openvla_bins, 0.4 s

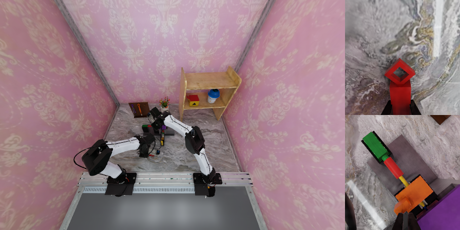R -142 94 895, -36 33 87, 62 -61 49, 7. L -209 323 867, 0 62 79, -9 78 -61, 19. Camera 898, 0 -62 -79

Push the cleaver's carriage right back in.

129 134 134 126 130 128 19 128 128 128 128 128 128 28
